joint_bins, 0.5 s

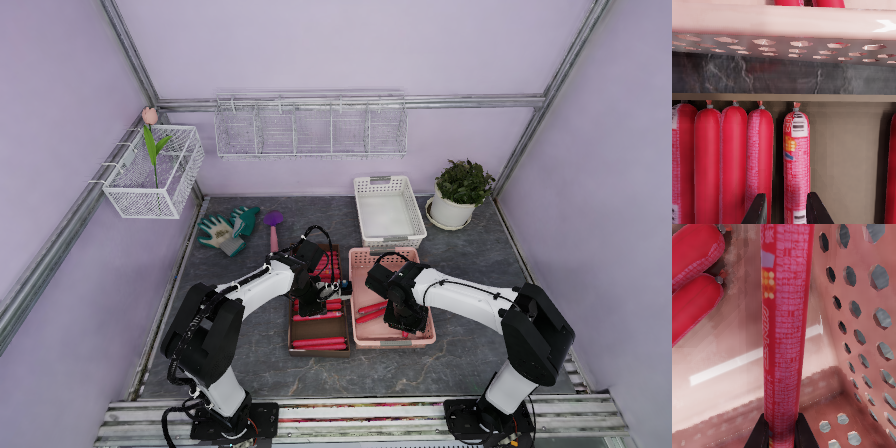R joints 46 99 66 -66 7 66, 200 -129 48, -1 -18 -98, -35 -92 17, 16. L joints -29 97 61 -42 18 56, 263 96 44, 1 -37 -93, -100 -6 1, 25. Camera -113 67 870, 64 -1 -77, -2 -100 0

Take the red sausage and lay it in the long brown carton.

138 106 151 130 123 145 29 129 130 153 114 161 78 88
